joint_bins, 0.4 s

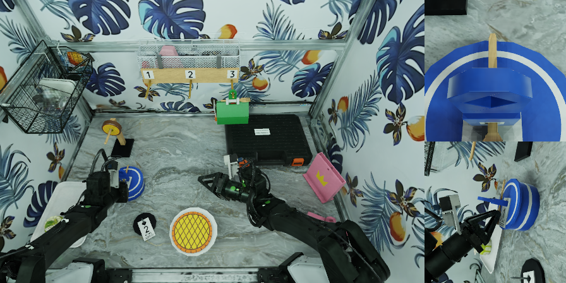R joints 33 73 29 29 -30 63, 270 -34 187, 42 88 -23, 18 -33 -93, 47. L joints 1 65 23 2 -3 -1, 316 285 86, 75 -2 -66, -3 -100 0, 20. Camera -127 -58 898, 63 0 -78, -1 -100 0

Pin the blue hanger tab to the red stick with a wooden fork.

128 128 128 128 128 128 131 128 128 129 126 127 129 22
